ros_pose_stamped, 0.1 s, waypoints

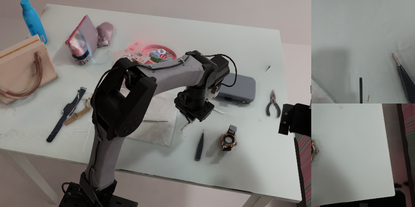R 255 -229 235, 37 -1 -93, -1 -100 1, 91. L 318 41 64, 2 -1 -100, -43 -90 0, 4. Camera -188 -3 843, 55 18 -81, 30 -95 -1
right_pose: {position: {x: 0.2545, y: -0.2293, z: 0.2348}, orientation: {x: 0.982, y: -0.003, z: 0.188, w: 0.005}}
right_gripper: {position: 0.0915}
left_pose: {position: {x: 0.3182, y: 0.0410, z: 0.0637}, orientation: {x: 0.975, y: -0.222, z: 0.013, w: 0.003}}
left_gripper: {position: 0.0043}

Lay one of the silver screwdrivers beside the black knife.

right_pose: {position: {x: 0.2545, y: -0.2299, z: 0.2346}, orientation: {x: 0.982, y: -0.004, z: 0.190, w: 0.005}}
right_gripper: {position: 0.0919}
left_pose: {position: {x: 0.3180, y: 0.0242, z: 0.0465}, orientation: {x: 0.998, y: -0.057, z: 0.002, w: 0.002}}
left_gripper: {position: 0.0000}
